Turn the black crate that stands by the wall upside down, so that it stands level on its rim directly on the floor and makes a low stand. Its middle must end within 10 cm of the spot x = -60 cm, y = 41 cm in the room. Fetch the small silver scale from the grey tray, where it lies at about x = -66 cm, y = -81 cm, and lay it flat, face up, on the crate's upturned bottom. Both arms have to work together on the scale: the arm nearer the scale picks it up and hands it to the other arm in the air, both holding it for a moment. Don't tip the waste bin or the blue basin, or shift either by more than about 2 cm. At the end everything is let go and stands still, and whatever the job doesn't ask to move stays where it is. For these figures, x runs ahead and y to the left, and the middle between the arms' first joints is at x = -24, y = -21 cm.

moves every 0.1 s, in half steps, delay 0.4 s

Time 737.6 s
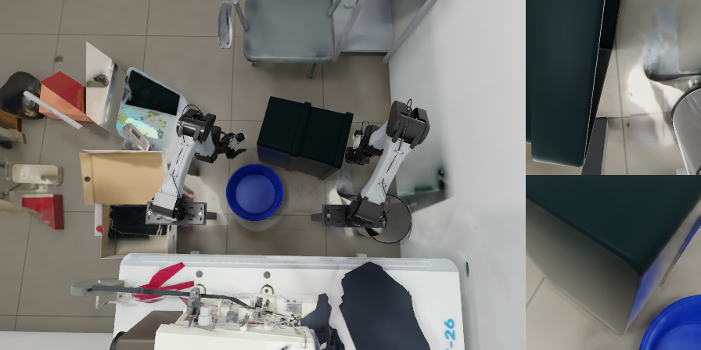C581 R478823341573563528536500407061 L599810320495600501599505487027

R516522486496504496500 L432502542510536524494
R516522484496504498500 L432504540510534526495
R518524480494504498500 L432508536508536528500
R518524480494504498500 L430512530506536528500
R516522480494504498500 L430516526508536530500
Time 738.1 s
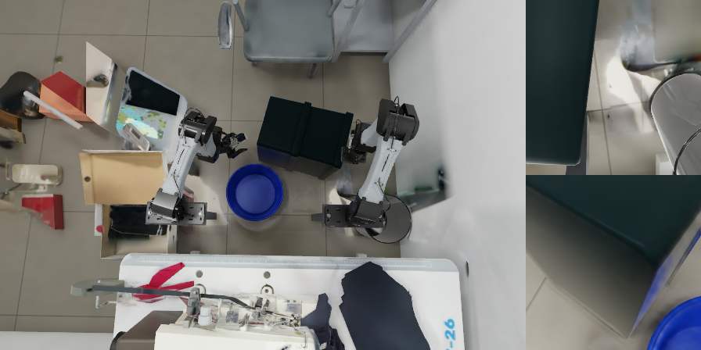C581 R478828343573562529536502407061 L598810319509599496599490488005

R512518480494504498500 L430516520508536532500
R510512482494504498500 L432518512508536536504
R510508482 L432520512508534538500
R510508482 L430520510508534540500
R510508482 L428520510508534542500
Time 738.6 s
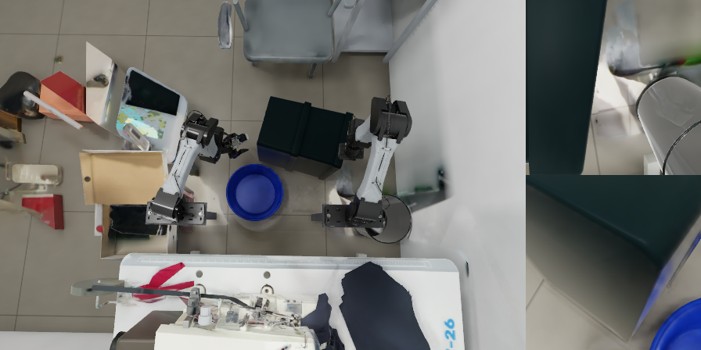C581 R480831344573561529535502407061 L597809323519598495598481488000

R510508482 L430518508508532542500
R508506482 L434514506508530540500
R506502486 L442510506506526536500
R504500492 L448506508506522532500
R502500496 L456504508506518528500
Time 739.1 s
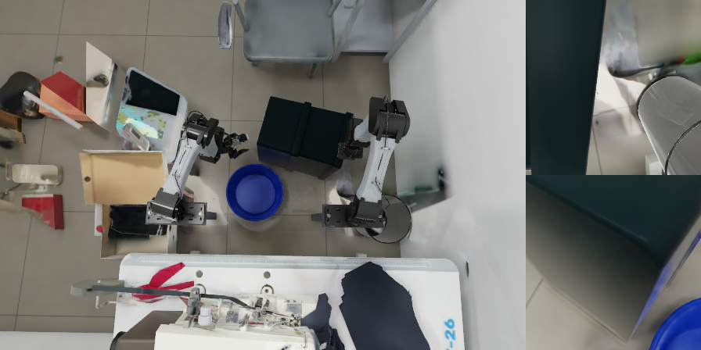C581 R480832343573562528535501406061 L596810324519598495597481485000

L462504506506514524500
L468502504504510520500
L476502500502506516500
L482502500500502510500
L490500498500500506500
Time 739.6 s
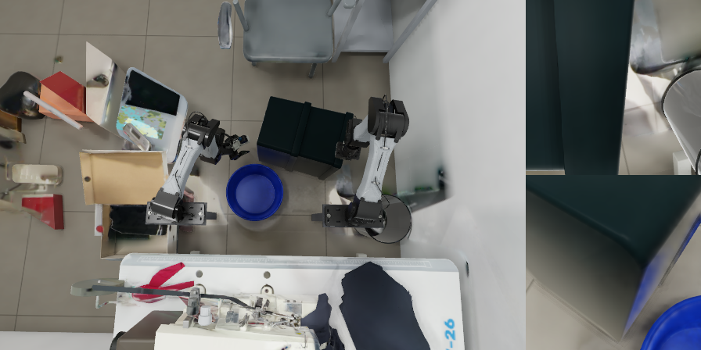C581 R481833342574562526534499406061 L592811324510599496597489477000

L496500500
hold
hold
hold
hold
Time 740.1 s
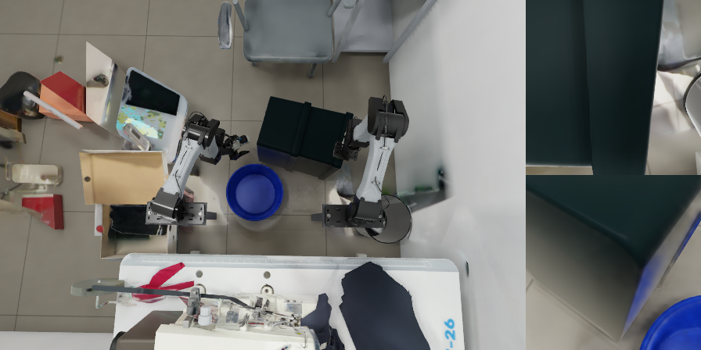C581 R481833341574561526534499406061 L588812324502600497596497472000

R524512500502498500495 L498518500498500492508
R546526500502498500495 L494536500498500488500
R554534506 L494540500498500488500
R546534518 L502532502500502490500
R522520526502492504500 L510514512504504492500
R516518528502492504500 L512512516506504494500
R516520524502492504500 L512514512504504494500
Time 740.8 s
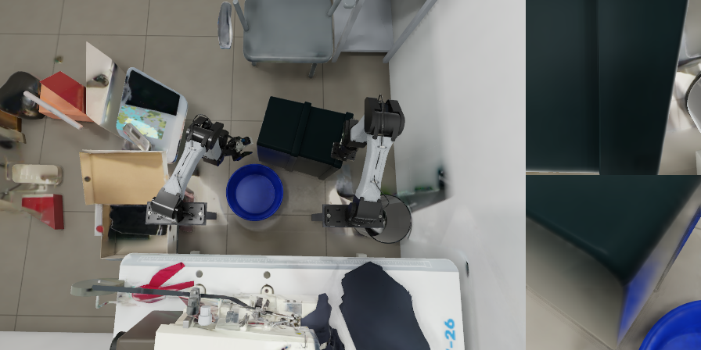C581 R486835340576561525532499405056 L586815323503600494596495474000

R514518518502494504500 L510514508502502494500
R514516514500494504500 L512512508504502494500
R512514516500494502500 L512512508504502494500
R508510518502494502500 L512512508504502494500
R508510516502494502500 L514514508504504492500
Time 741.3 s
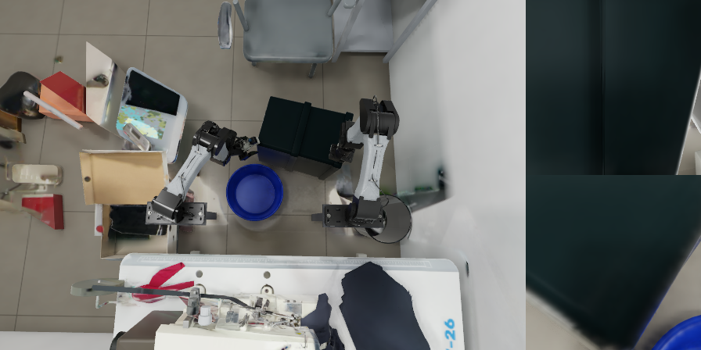C581 R492840342576560525532499405056 L586819323505600494596494474000

R508512514502496504500 L516516508504504492500
R506510514 L516516508504504492500
R508506516 L516516508504504492500
R510502520 L516516508504504492500
R510502518504496500500 L516516508504504492500
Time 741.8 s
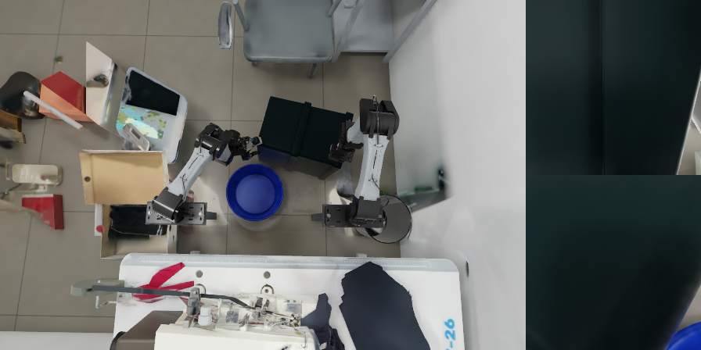C581 R495842343575561525533499405056 L586819323505600494596494474000

R510498514504498500495 L516516508504504492500
R508498510504498500495 L516516508504504492500
R508496508504500500495 L516516508504504492500
R508496506502500500495 L516516508504502492500
R510496506502500500495 L516516508504502492500
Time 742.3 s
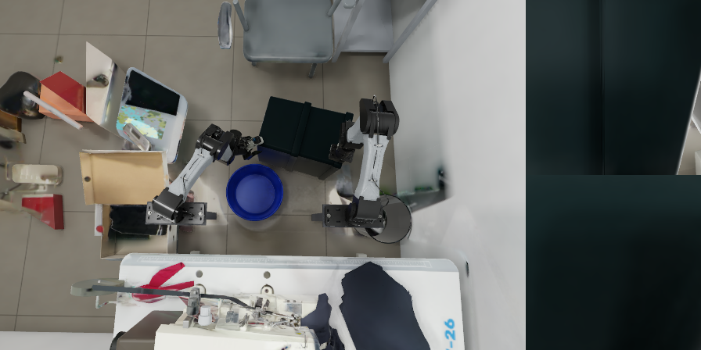C581 R496844344575561526534499406055 L586819323505600494596494474000

R510494504502502498495 L516516508504504492500
R510494502502502498495 L516516508504504492500
R510494502502502498495 L516516508504502492500
R510496502502502498495 L516516508504502492500
R510496502502502498508 L516516508504504492500
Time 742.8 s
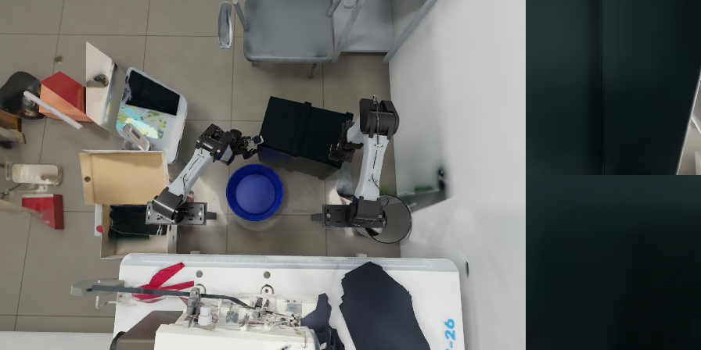C581 R496844345574562527535500406048 L586819323505600494596494474000

R510494502 L516516508504504492500
R510494502 L516516508504504492500
R510496502 L516516508504504492500
R510496502 L516516508504504492500
R510494502 L516516508504504492500
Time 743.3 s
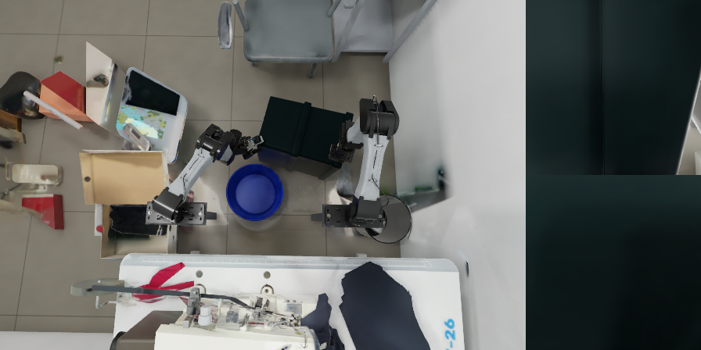C581 R496844345574562527535499406047 L586819323505600494596494474000

R510494502 L516516508504502492500
R510496502 L516516508504504492500
R510496502 L516516508504504492500
R510494502 L516516508504504492500
R510494502 L516516508504504492500
R510494502 L516516508504502492500
R510496502 L516516508504504492500
R520480506506506494500 L512514504504504492500
R534464510508510488500 L510514500504502490500
R548448514512514482500 L510514500504502490500
R564430518516520478500 L510514500504502492500
R578414521520526472500 L510514500504504494500
R592396525522532468500 L510514500504504494500
R594394523522532468500 L514512500504504494500
R592394521522530470500 L516512498
R592394521522528472500 L516510496
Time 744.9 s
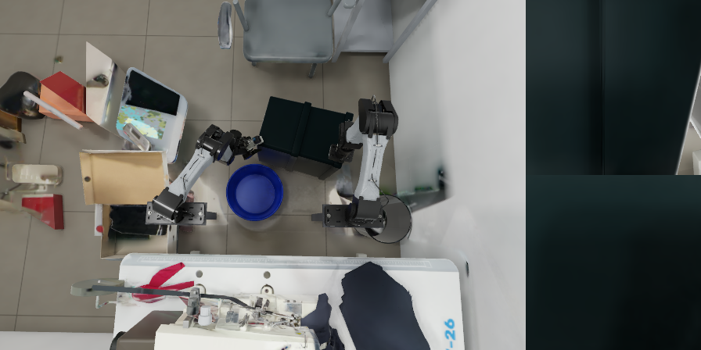C581 R496844345574561528535500407047 L586819323507600494596492474000

R590394519520528474500 L516508496
R590394521520526476500 L516508496
R590392523520526478500 L516508494
R590390525520526478500 L518506492
R588390531520524478500 L514506492
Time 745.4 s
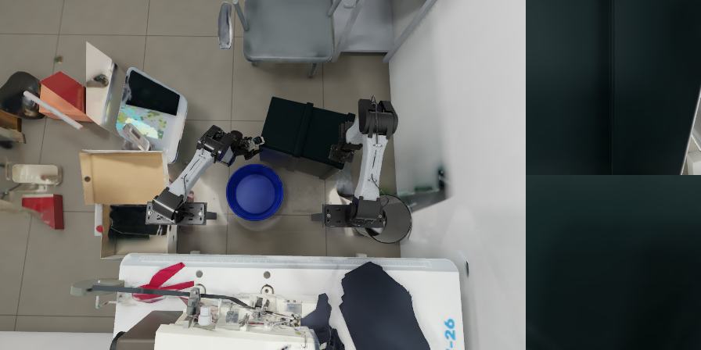C581 R498843344576559528534500406046 L588820323511599495596489473000

R588390533522524478500 L514506492
R586390539522522476500 L512506492
R584392541522522476500 L510506490
R584392541522524476500 L508506490
R584392543522524476500 L508506490
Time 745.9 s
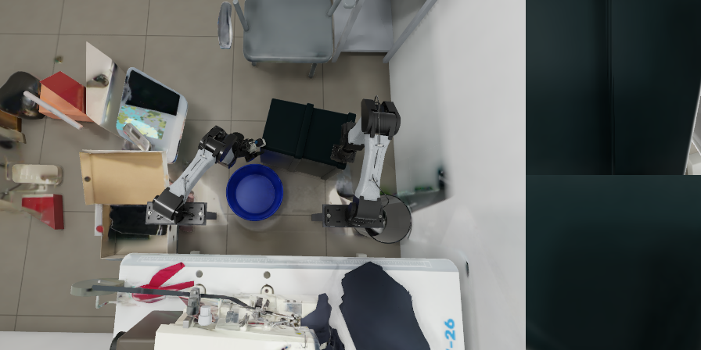C581 R500842341576559527533500406046 L590820323510599496596489473000

R584392543522524476500 L508506490
R584392543522524476500 L508506490
R584392543522524476500 L508506492
R584392543522524476500 L508506490
R584392543522524476500 L508506490
R584392543522524476500 L508506490
R584392543522524476500 L508506492
R584392543522524476500 L508506490
R584392543522524476500 L508506490
R500500500500500500500 L500500500
hold
R504494502
R506494502
R506492504 L506504500500496500500
R508492504 L508508500498492500500
R508490504 L510510502498492498500
R510490504504502498500 L512514502500494498500
R510490504 L510514502
R510490504 L508514500
R510490504 L508514500
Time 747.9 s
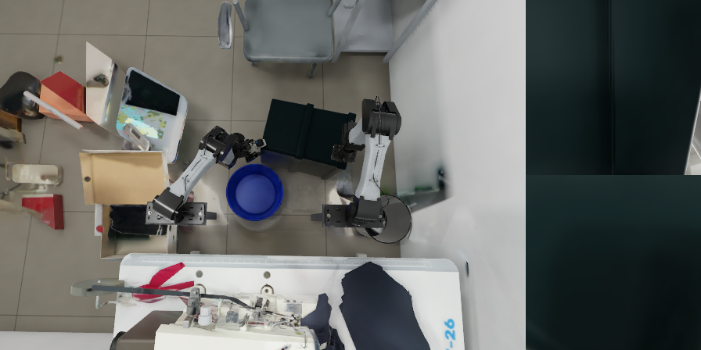C581 R500842341576559527533500406046 L590820323510599496596489474000

R510490504 L508514500
R508490504 L508514500
R508490504 L508514500
R508490504502502498508 L508514500
R508490504 L508514500
R508490504 L508514500
R508492504 L508514500
R508492502 L508514500
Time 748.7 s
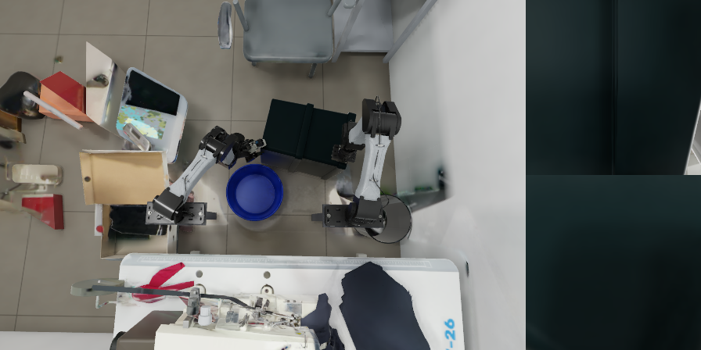C581 R500842341576560527533500406045 L590820323510599496596489476000

R508492504 L508514500
R508492504 L508514500
R508492504 L508514500
R508492504 L508514500
R508492504 L508514500
R522474510506506492500 L510514500502500498500
R538456518512512486500 L514514502502502498500
R554438522516516482500 L514514500
R568420528518520476500 L512514502
R582400535524526470500 L512514502
R594384539526530464500 L512514502
R500500500500500500500 L500500500500500500500
R500500500500500500500 L500500500500500500500
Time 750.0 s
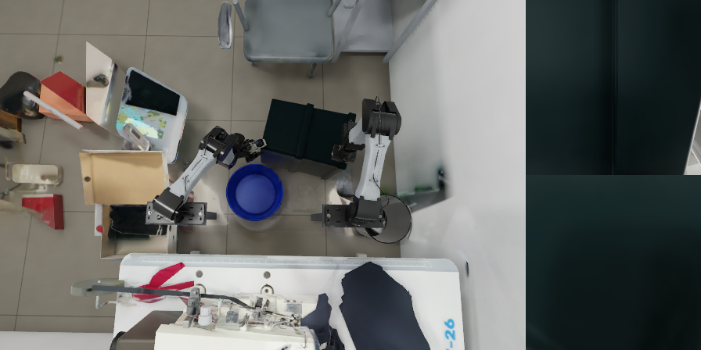C581 R500842341575560527534501406045 L590820323510599496596489476000

R502496504
R502496504
R496494502500500500518 L516476508502500510500
R490490500500500500518 L530452516504500518500
R488488502502500500509 L532446522506498518500
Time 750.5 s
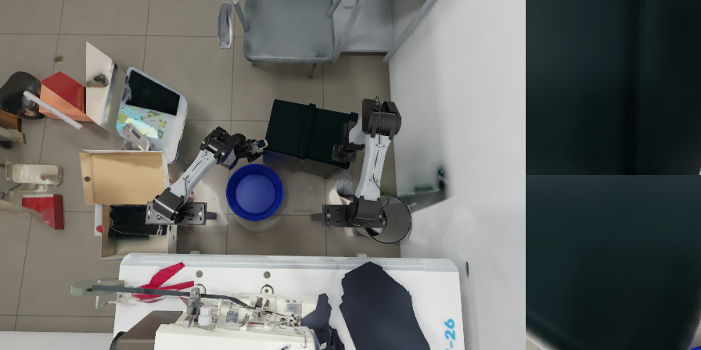C581 R503839340579555527531503405044 L591820323512599495596487476000

R470474500500498500500 L552452544510496516500
R450462498498496502500 L562464562512494516500
R438462502496494502500 L570472568514494516500
R424464517496490504500 L577484579518494516500
R410466527496486506500 L575496573516492518500
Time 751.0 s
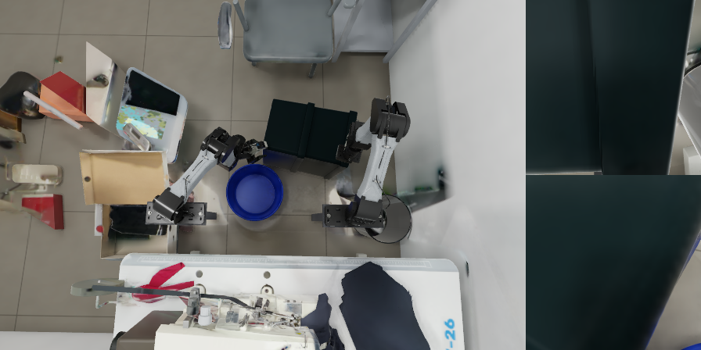C581 R503839338579555526530503405062 L594816322505600493596494474000

R412470531498486506500 L568506562514492518500
R414470539500488506500 L538540534510492516500
R414472543498488506500 L512568516506492514500
R416478541498488506500 L496574504504492512500
R438486534500490506500 L482546504502494508500
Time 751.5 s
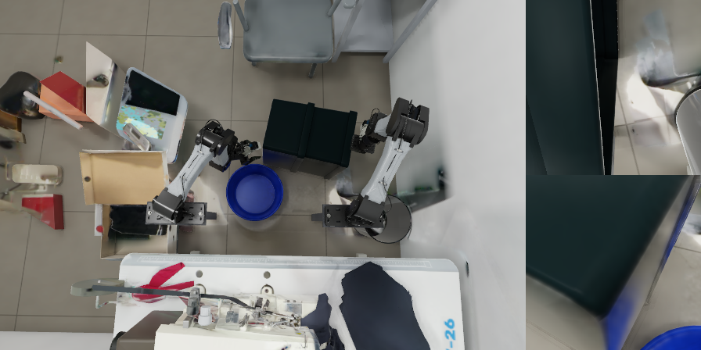C581 R494830335580555524529499404062 L608814334494600498596506474000

R458496518500492506500 L474516512504496504500
R468504508498494506500 L462494526508498508500
R468508508496492506500 L440490532510496514500
R468508510496492506500 L432484532510498516500
R468508510496490506500 L426480527508500516500
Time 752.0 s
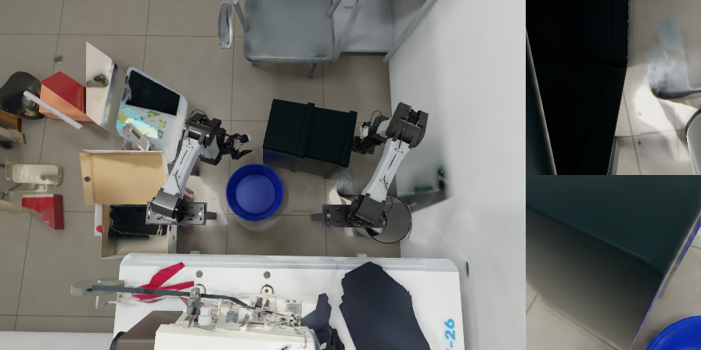C581 R484825341579555527532500405062 L609825335486599498596513476000

R472504512498490504500 L424478525508500516500
R482502510498494504500 L430474530508500512500
R490502508 L432472532510500512500
R496500508 L424472539510496514500
R496502504 L416472543512494516500
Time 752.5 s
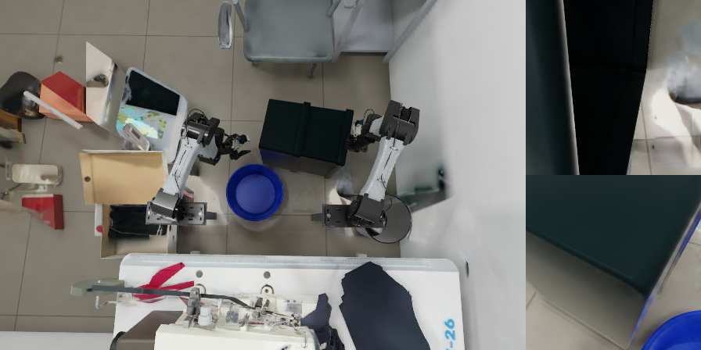C581 R483825341579556526532499405062 L601825337482598499596517479000

R496502502 L412472545512494518500
R498502500 L424472539514494518500
L438472538514494520500
L464474530510496514500
L482476526508496506500
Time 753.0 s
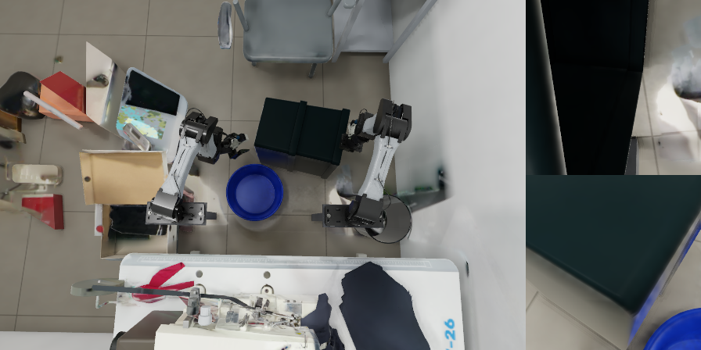C581 R481825342577557528534499406062 L595825337486599497596513476000

L506478522508498502500
L530480514506498498500
L546480512506498500500
L560480510508498500500
L556452508506500494500
